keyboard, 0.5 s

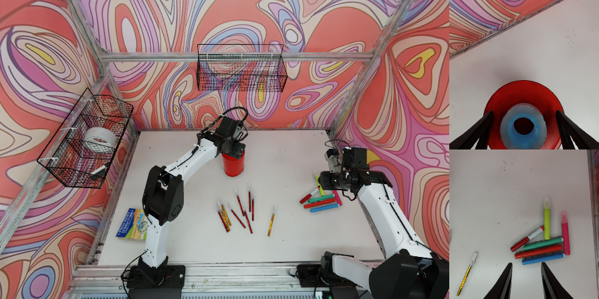R 394 696 415, -1 86 51, 100 0 3, 34. L 43 704 588, 32 78 55, 86 0 -51, 75. Camera 881, 0 77 63, 100 0 0

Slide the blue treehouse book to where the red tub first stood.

R> x1 L> a38 r20 s60
